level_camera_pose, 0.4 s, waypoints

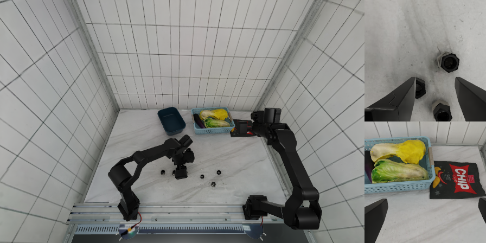R 371 588 494, 0 64 77, 100 -1 1, 86. L 22 819 365, 24 97 1, 10 -2 -99, 37. Camera 880, 2 75 66, 100 -2 0
R593647374500564577600499501086 L505705341524597501510498401037

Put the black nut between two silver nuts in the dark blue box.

L502702344530595504521498402040
